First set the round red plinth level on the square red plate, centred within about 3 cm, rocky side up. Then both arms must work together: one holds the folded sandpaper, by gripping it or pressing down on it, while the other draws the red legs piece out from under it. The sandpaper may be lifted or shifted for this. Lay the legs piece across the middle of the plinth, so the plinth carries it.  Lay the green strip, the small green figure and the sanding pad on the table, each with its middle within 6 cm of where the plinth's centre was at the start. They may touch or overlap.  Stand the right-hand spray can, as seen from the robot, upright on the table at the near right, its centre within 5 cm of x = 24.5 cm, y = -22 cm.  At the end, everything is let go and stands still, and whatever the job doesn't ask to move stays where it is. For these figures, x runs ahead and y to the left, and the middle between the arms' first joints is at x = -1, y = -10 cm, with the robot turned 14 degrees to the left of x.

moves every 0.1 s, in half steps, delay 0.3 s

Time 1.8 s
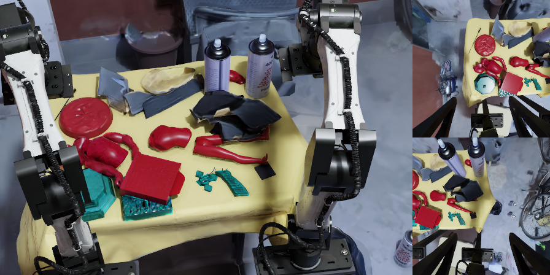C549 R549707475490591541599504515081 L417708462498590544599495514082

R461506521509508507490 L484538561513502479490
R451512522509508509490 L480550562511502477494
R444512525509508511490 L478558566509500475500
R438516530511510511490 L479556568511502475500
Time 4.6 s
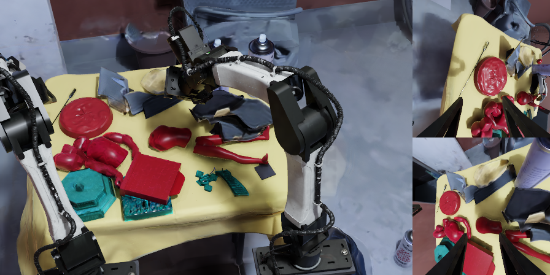C549 R479742496466581548593534509053 L399759504536579549584450519066

R420496546514508520500 L504508533509500491500
R416500546514508520500 L505496525509500491500
R426492541514508518500 L506488519509500493500
R422496541512508518500 L506488517507500493500
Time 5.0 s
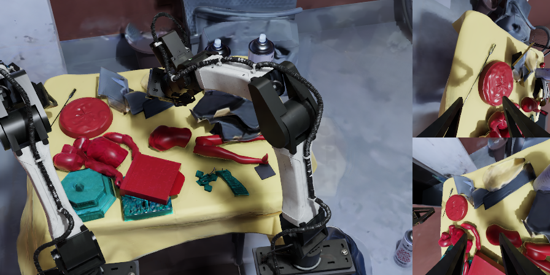C549 R470745500462577551592539509053 L397765507536579550583448520066

R420498542512508518500 L506488515507502493500
R432492540512508518500 L508490513505502491500
R429502537512506518500 L506492513505502493500
R425508537510506517500 L505496507503500494500
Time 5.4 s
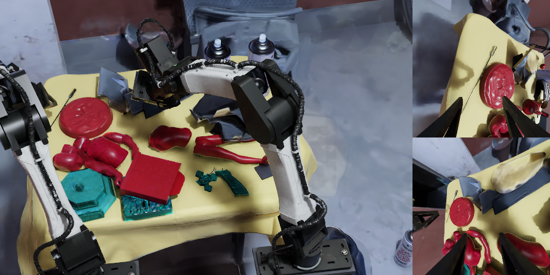C549 R458749505458574553589544508053 L397765508536578551583448520066

R435498536512506516500 L504502502
R433508534510506515500 L502504500
R436510530510506515500 L502504500
R439504535512506518500
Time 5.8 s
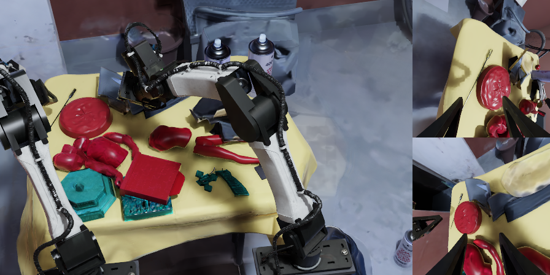C549 R450753508456571554587548508053 L398764510538575553582445519066

R446510527510506513500
R452508526509506511500
R454502526509506511500
R459500523509504509500
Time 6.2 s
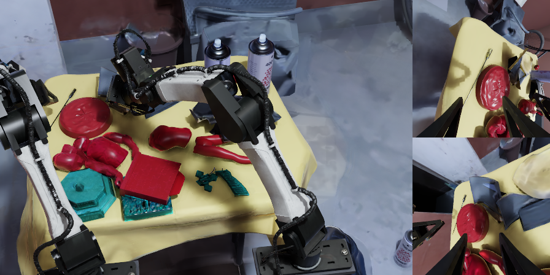C549 R443758510453569555586551508053 L398764510539575553581445519066

R467498520507504509500
R469496518507504507500
R472498517507504507500
R472500517507504507500
